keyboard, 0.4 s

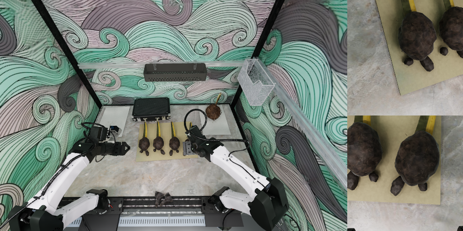R 95 722 386, -13 86 50, 99 8 12, 78. L -290 712 379, 34 82 46, 94 -28 -19, 79. Camera 880, -1 76 65, 100 1 0

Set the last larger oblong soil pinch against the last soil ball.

R> w1
